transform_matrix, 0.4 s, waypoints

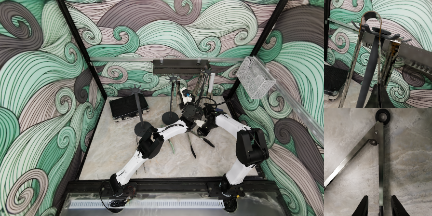R 336 -211 68, 14 19 -97, 77 -64 -2, 32. L 463 -50 330, 88 46 12, 42 -87 28, 3. Camera -130 60 887, 65 0 -76, 0 -100 0
right matrix: 0.629 0.765 0.136 0.336 0.742 -0.643 0.188 -0.211 0.232 -0.017 -0.973 0.068; gripper: 0.032
left matrix: -0.234 0.418 0.878 0.463 0.190 -0.865 0.463 -0.050 0.953 0.276 0.123 0.330; gripper: 0.003

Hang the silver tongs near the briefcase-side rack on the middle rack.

right matrix: 0.629 0.765 0.134 0.336 0.742 -0.643 0.189 -0.211 0.231 -0.019 -0.973 0.068
left matrix: -0.189 0.422 0.887 0.468 0.112 -0.888 0.446 -0.060 0.976 0.183 0.121 0.311; gripper: 0.000
